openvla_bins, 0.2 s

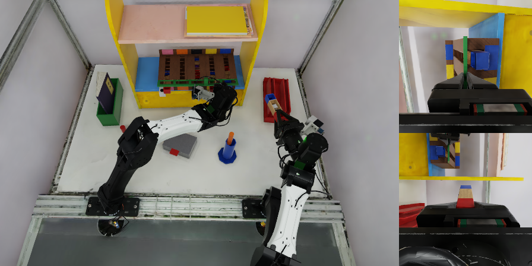R 273 -62 813, -25 -82 52, 0 -53 -85, 24. L 99 -194 961, 18 -71 68, -1 69 72, 5. Camera 969, 1 -49 -87

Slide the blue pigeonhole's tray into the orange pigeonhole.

128 128 128 128 128 128 52 124 127 129 129 128 128 0
